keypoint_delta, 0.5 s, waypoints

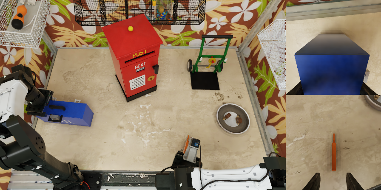R 169 775 113, 21 75 63, 94 1 -33, 41. L -452 741 311, -8 100 1, 12 -1 99, 72. Camera 855, -1 89 45, 100 2 0

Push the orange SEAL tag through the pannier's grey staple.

R501500500505499499497498502 L504473500496500459505500541
